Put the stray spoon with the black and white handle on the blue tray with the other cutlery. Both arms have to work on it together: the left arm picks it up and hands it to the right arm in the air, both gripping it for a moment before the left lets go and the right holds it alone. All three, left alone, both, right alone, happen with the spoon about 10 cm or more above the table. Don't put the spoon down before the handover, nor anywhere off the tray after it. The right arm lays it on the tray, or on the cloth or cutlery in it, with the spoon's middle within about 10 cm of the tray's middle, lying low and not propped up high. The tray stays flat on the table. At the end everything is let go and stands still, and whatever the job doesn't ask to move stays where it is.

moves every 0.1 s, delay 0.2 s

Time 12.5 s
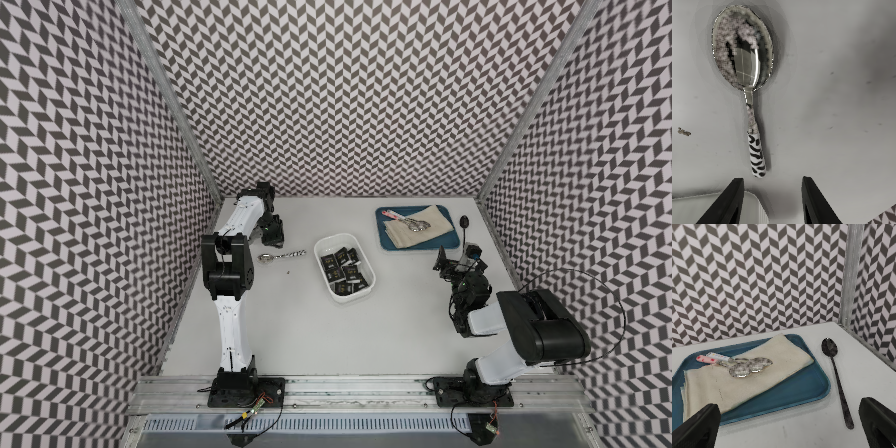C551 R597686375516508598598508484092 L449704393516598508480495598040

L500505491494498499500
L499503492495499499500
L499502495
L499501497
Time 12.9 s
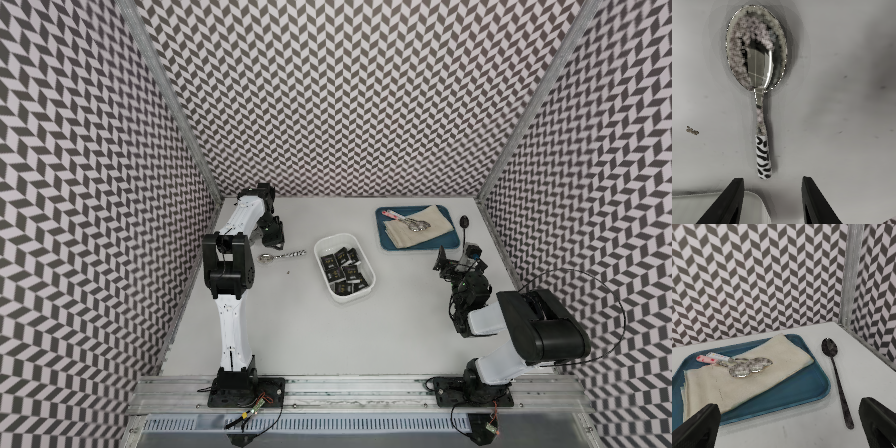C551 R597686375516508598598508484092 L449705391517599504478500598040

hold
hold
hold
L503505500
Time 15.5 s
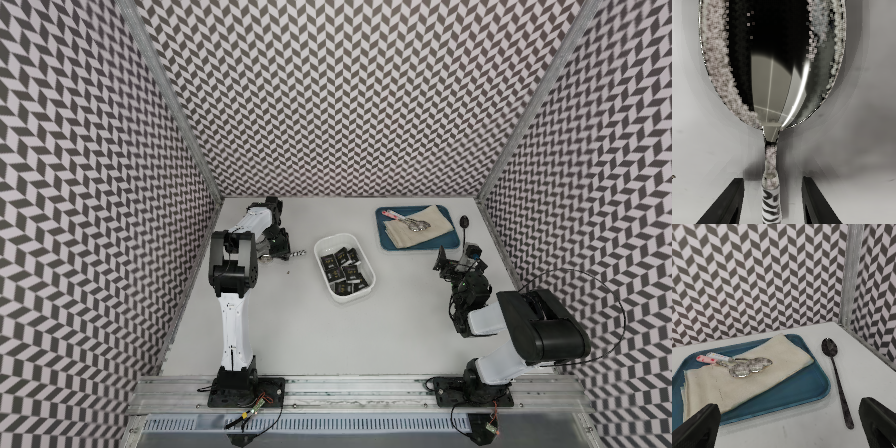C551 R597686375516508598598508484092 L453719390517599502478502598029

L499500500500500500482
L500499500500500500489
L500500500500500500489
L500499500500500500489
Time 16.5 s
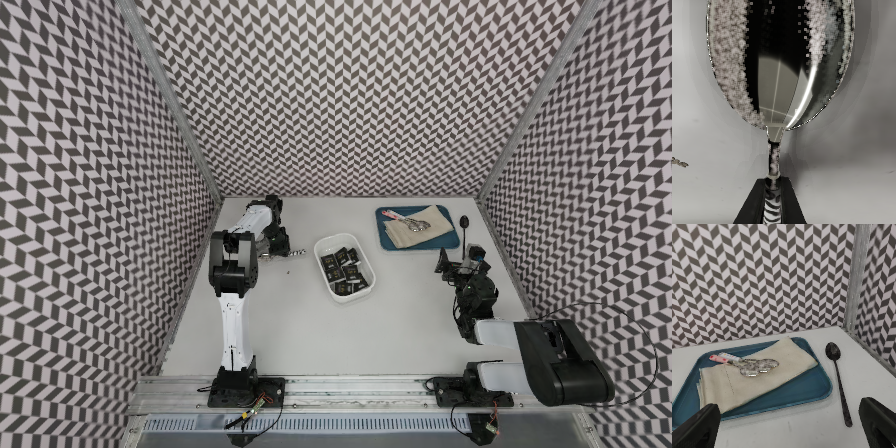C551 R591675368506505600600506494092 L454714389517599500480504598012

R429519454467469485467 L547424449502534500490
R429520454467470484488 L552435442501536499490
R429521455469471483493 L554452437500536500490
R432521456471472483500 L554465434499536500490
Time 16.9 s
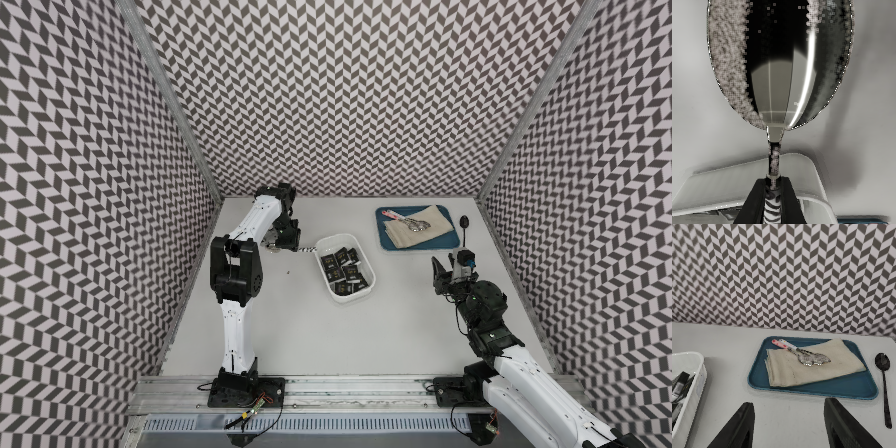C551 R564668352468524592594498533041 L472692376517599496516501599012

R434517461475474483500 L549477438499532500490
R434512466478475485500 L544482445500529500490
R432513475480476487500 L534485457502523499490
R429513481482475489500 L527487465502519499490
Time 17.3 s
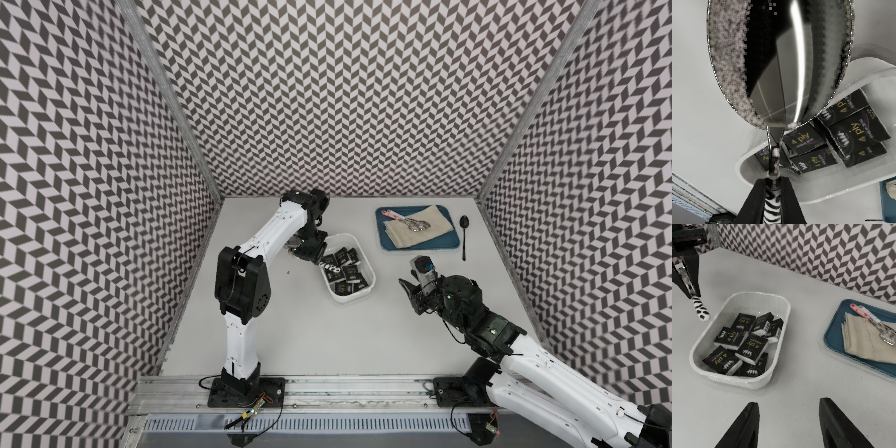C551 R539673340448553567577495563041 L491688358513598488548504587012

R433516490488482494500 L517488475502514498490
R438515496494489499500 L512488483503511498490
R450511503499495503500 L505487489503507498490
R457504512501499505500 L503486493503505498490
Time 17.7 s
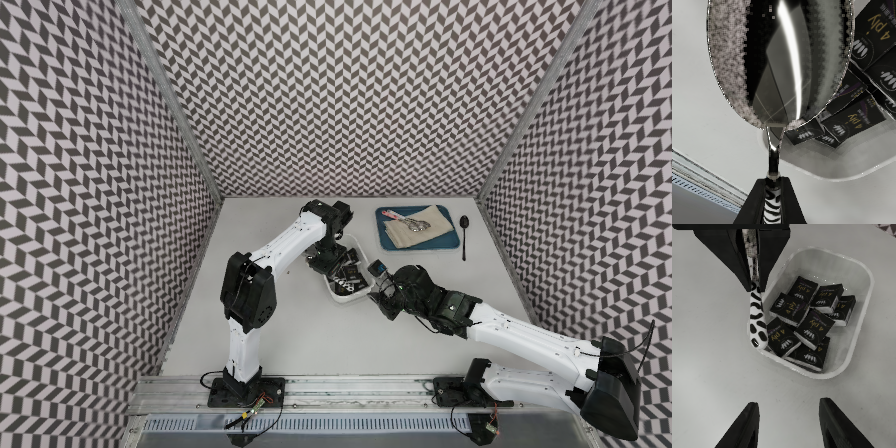C551 R520685336446570547563497577041 L498688350511598485561505579012

R467495516503501507500 L500486496503503498490
R472490515504501508500 L499486497503502498490
R480487511504501507500 L498486497503502498490
R484486508504501506500 L498486497503502498490
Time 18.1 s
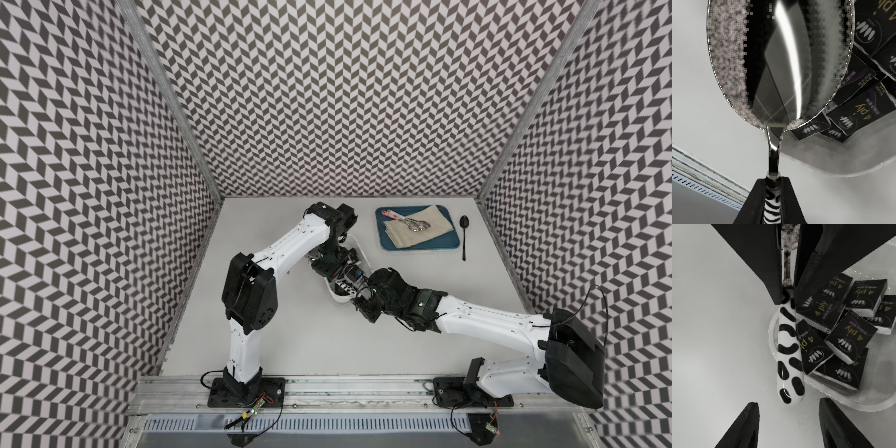C551 R513690338445571545563499578041 L499688349511598485562505578012

R487485506504500505500 L498486498503502498490
R489485505503500505500 L498487497503502498490
R491486504503500504500 L499492498
R491487504503500504500 L499497499
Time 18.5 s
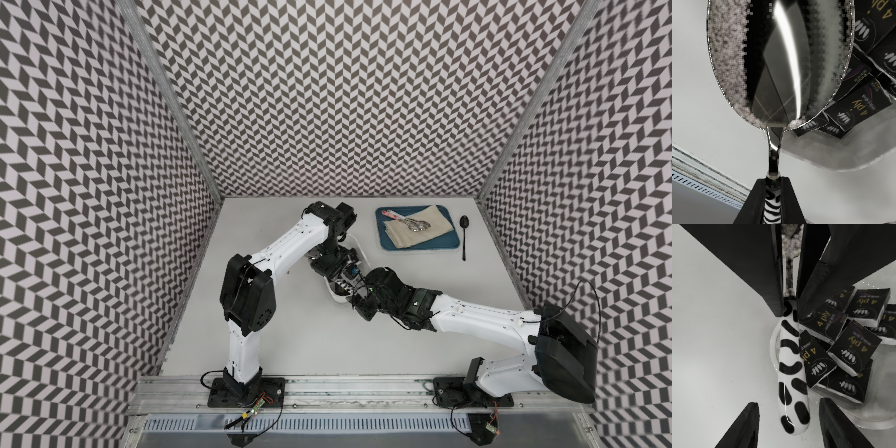C551 R511690339444569546563499578041 L499686349512598487563502578012

R492487504503500503500
R493489503502500503500 L500502500
R495493502 L500502500
R499498501 L500502500
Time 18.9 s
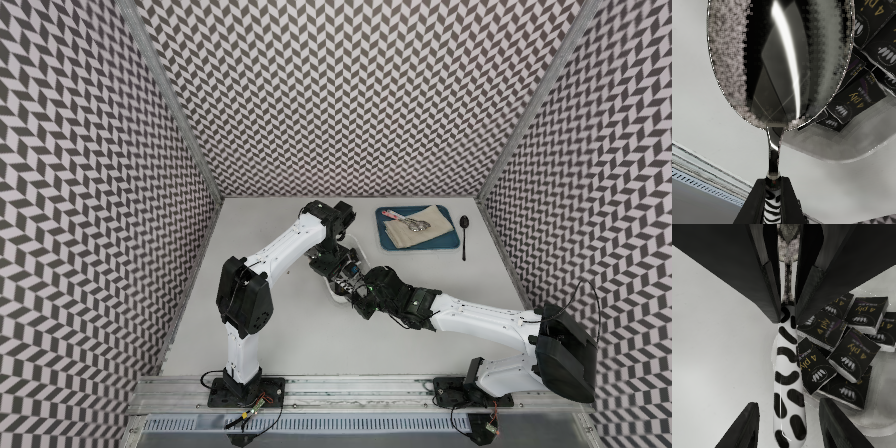C551 R509687340442567547563500578041 L499684348513598488564501577012

hold
hold
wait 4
R500501500500501500460
R500501500500501500460
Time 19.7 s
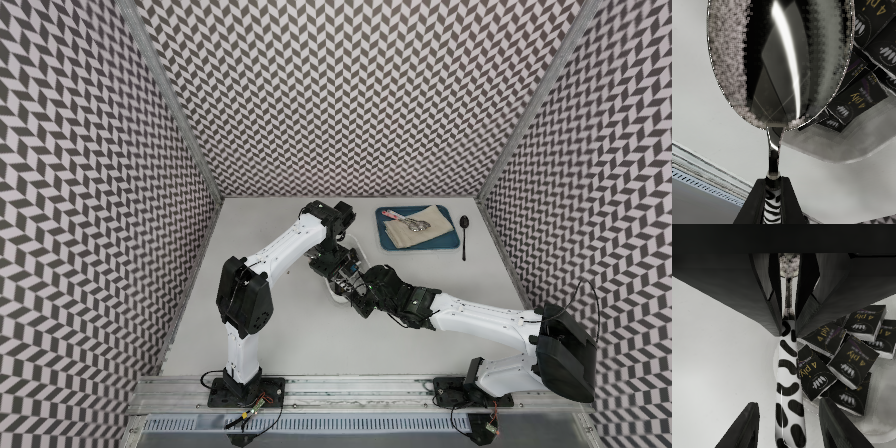C551 R509686340442566547563500578041 L499684348513598488564501577012

R500501499500500500483
R500501500500500500484
R500501500500500500484
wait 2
L500501502
hold
L500501502500500500529
L500501502500500500529
L497491502500500500522
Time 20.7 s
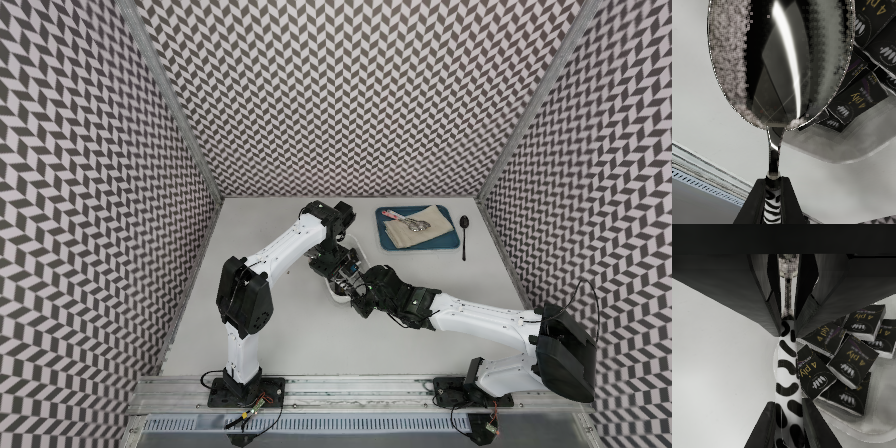C551 R509686340442566548563500578018 L498684348513598488564501577017

R500500500 L494481503501500499500
R510499501 L481469499505500496500
R520499502 L468463493508500493500
R536498510500507500490 L462468487509500492500
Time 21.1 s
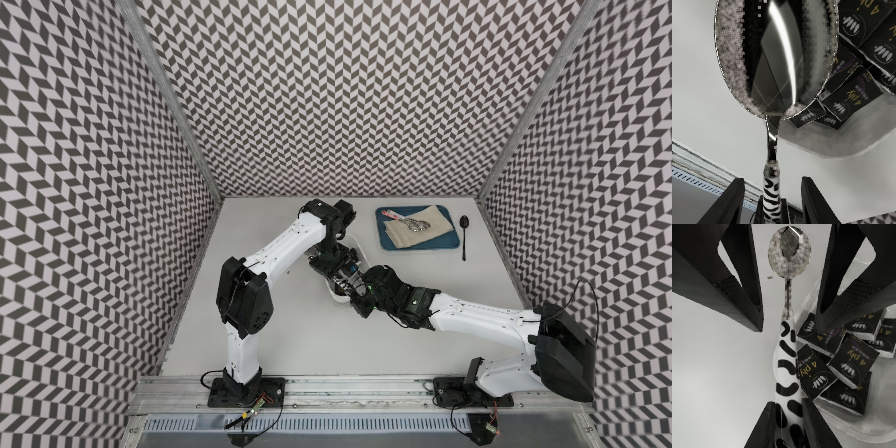C551 R509687340442566548563500577018 L499682349514598490564499577039

R547493518501514501490 L465472486510500491500
R553492528501524501490 L480484490508502492500
R557496534500533500490 L490494496505502494500
R559501540498539499490 L497498501503502496500
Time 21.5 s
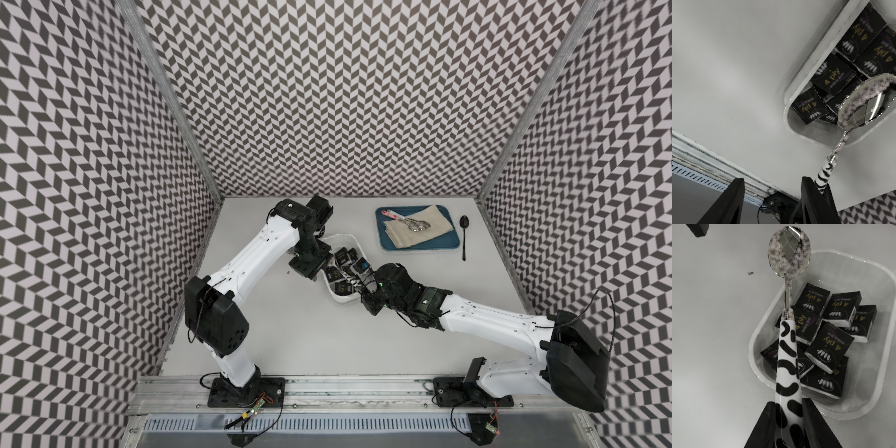C551 R522685347449565557575500567018 L486673344520598499562488577039

R560503543498543499490 L500497502502502496500
R559502547498545499490 L501495502502502496500
R556500550499545499490 L501495501502501496500
R556498552500546500490 L501495501502501497500
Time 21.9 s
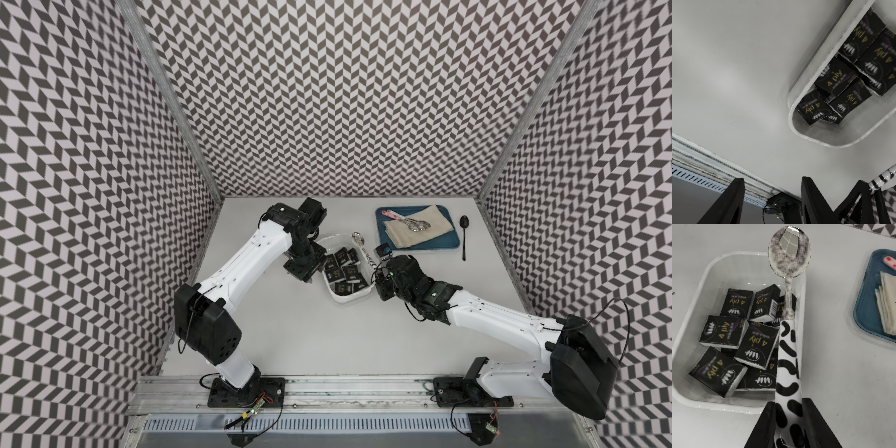C551 R536687358473567569593500536018 L485674344520598499563487577039

R556499551501546500490 L500495500502501497500
R556503550501546499490 L500494500502500497500
R556506548501546499490 L500495500
R556510546500547498490 L501498500
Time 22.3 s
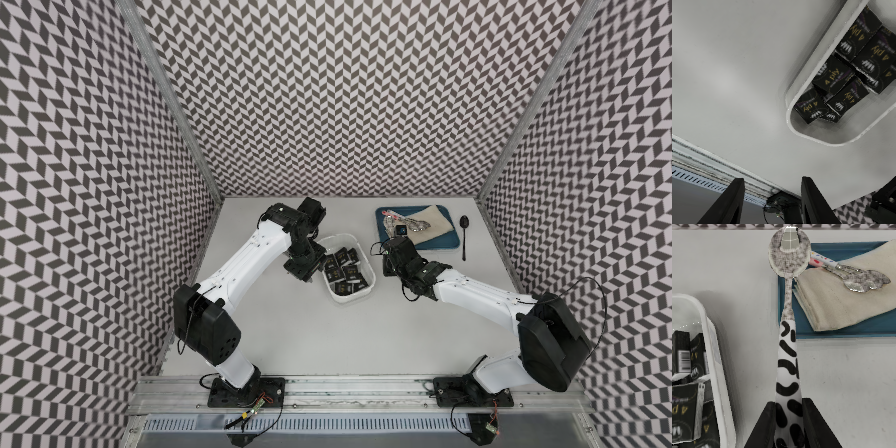C551 R551689378510567573599500487018 L485673344522597501563485576039

R556513543500547498490
R554519540500547497490
R554525535499547497490
R549531525498541496490
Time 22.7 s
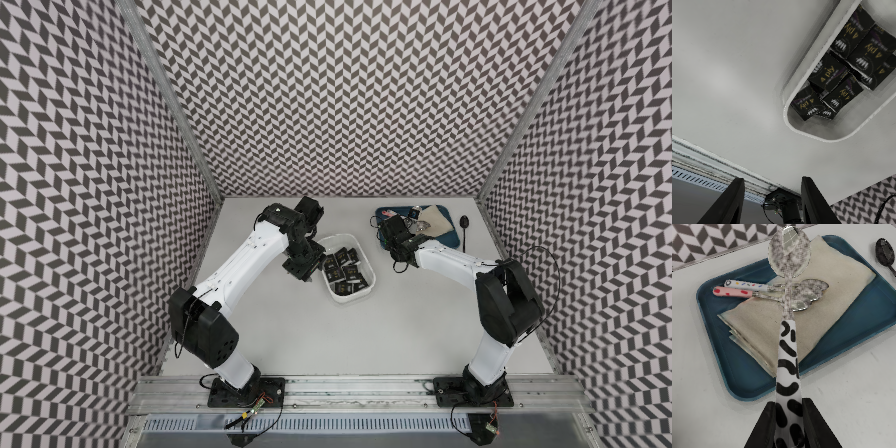C551 R563695396540567562583502445018 L485672344524597502563484576039

R545534517497534496490
R537533505496522495490
R529530501497513495490
R521523496497507494490
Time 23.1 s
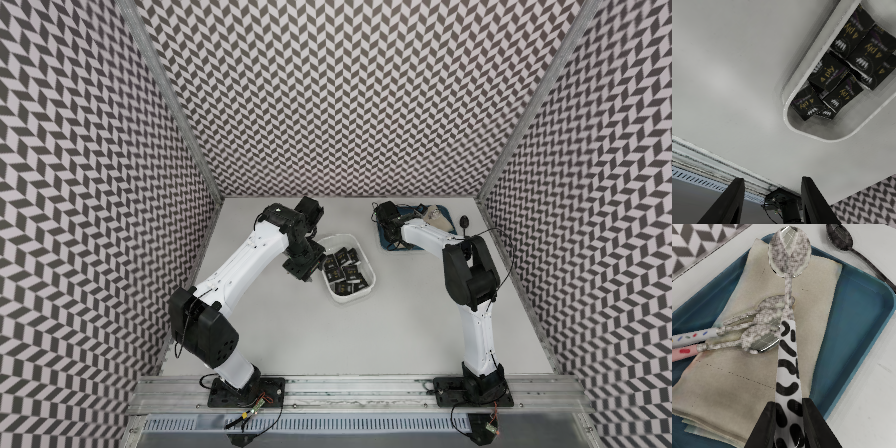C551 R572706405555568548564503423018 L485672344524597502563484576039

R516518497498505494490
R513514496498503494490
R513512494497503494490
R514508493497502494490
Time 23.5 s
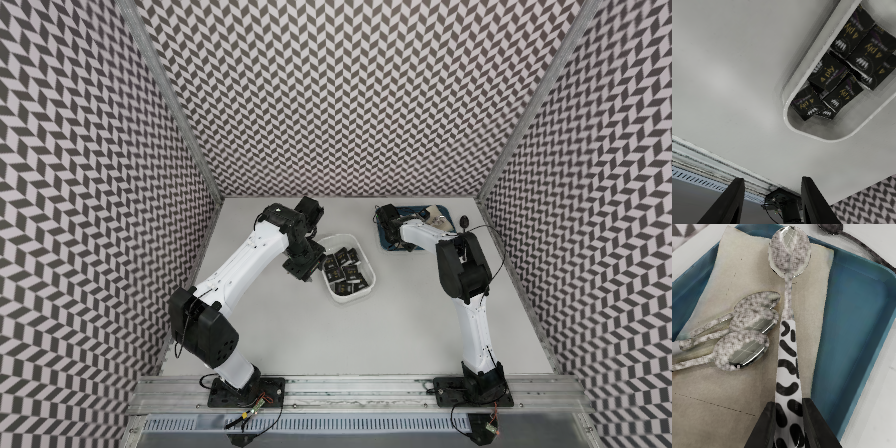C551 R575712406558568546560503420018 L485672344523597502563484576039

R514506493496502494490
R514505492496502494490
R514504492495502494490
R514504492495502494490
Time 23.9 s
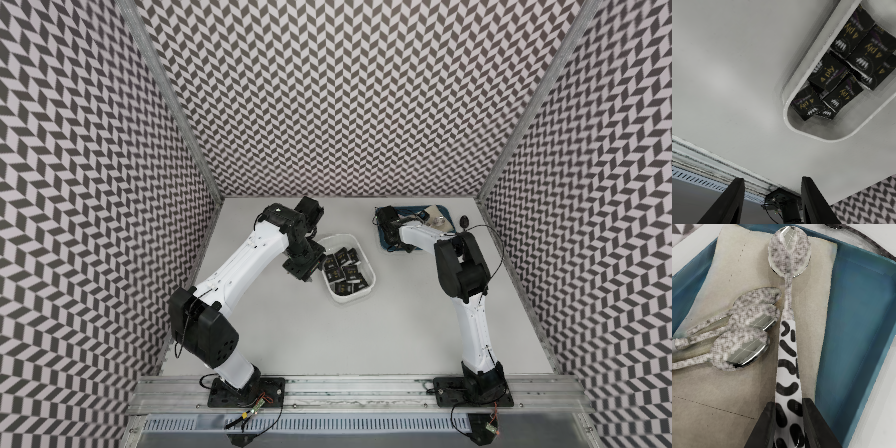C551 R575713407557568546560504420018 L485672344523597502563484576039

R514504492495502494490
R511504492495502495490
R509504493496501496490
R506503495497501497490
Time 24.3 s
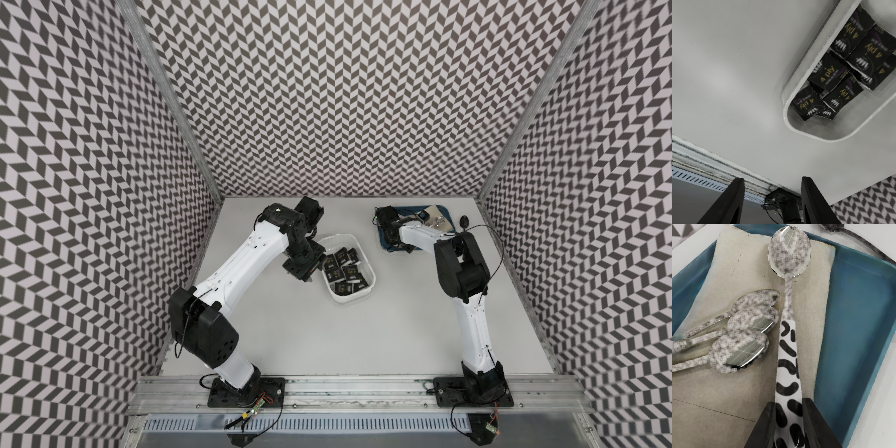C551 R576713406559567545560502420018 L485672344523597502563484576039

R503501497
hold
hold
hold
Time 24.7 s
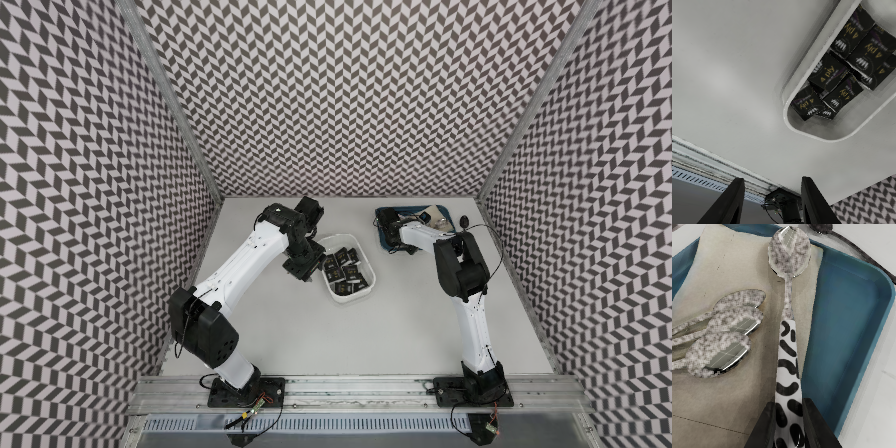C551 R578714404562566543559497419018 L485672344523597502563484576039

R499499501
R499499502
hold
hold
R499499501
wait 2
R499499501501500501517
R499499501501500501517
R499499501501500501515
R500498501
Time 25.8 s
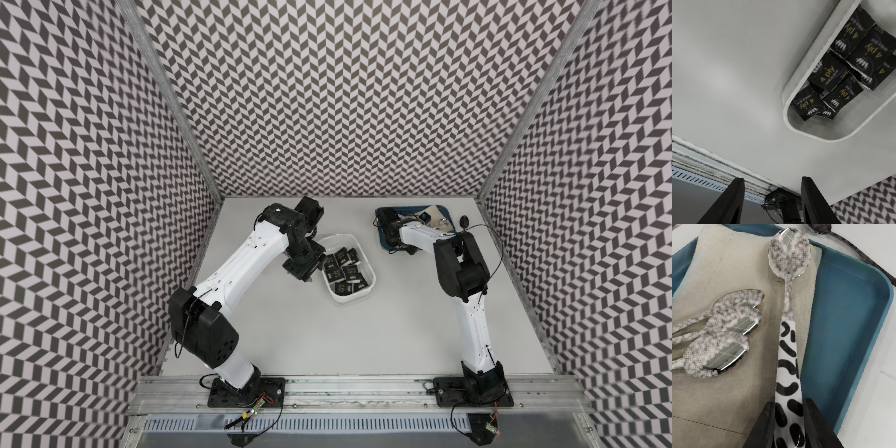C551 R578714404562566543559497419033 L485672344523597501563484576039

R497491499
R495483497
R487468492
R480453487
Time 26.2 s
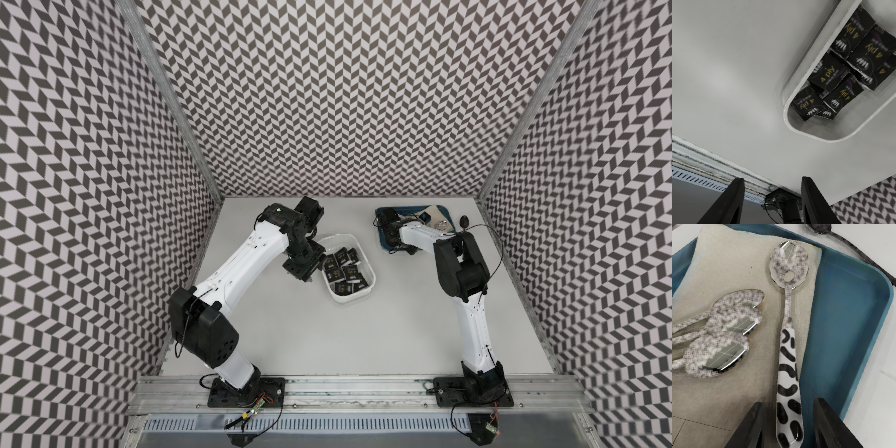C551 R578714404562566542559497419033 L485672344523597501563484576039

R474449484
R474450482
R483462484
R492473486
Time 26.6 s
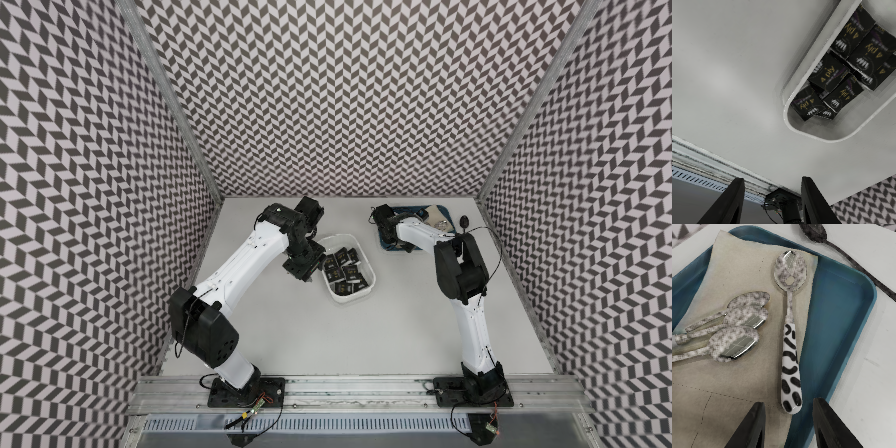C551 R571704402561566543559498419033 L485672344523597501563484576039

R498481490
R498483493
R497483496
R496483497
